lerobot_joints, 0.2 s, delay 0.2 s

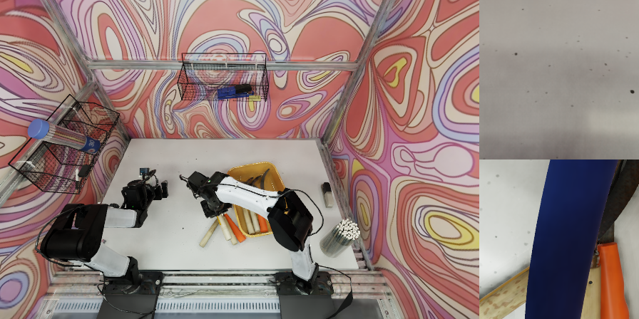R joints 56 111 91 -63 5 30, 235 15 112, 15 4 -99, 43 -90 3, 20. L joints -1 89 22 41 -3 -1, 383 307 85, 89 4 -45, 4 -100 0, 93. Camera -139 -72 883, 64 0 -77, 0 -100 0
{"right_j1.pos": 55.6, "right_j2.pos": 110.9, "right_j3.pos": 90.5, "right_j4.pos": -62.7, "right_j5.pos": 5.4, "right_j6.pos": 29.6, "right_grip.pos": 22, "left_j1.pos": -1.1, "left_j2.pos": 89.5, "left_j3.pos": 21.8, "left_j4.pos": 41.3, "left_j5.pos": -3.3, "left_j6.pos": -0.7, "left_grip.pos": 100}

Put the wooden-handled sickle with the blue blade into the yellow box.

{"right_j1.pos": 55.7, "right_j2.pos": 110.0, "right_j3.pos": 91.4, "right_j4.pos": -62.9, "right_j5.pos": 5.3, "right_j6.pos": 28.9, "right_grip.pos": 0, "left_j1.pos": -1.1, "left_j2.pos": 89.5, "left_j3.pos": 21.8, "left_j4.pos": 41.3, "left_j5.pos": -3.3, "left_j6.pos": -0.7, "left_grip.pos": 100}
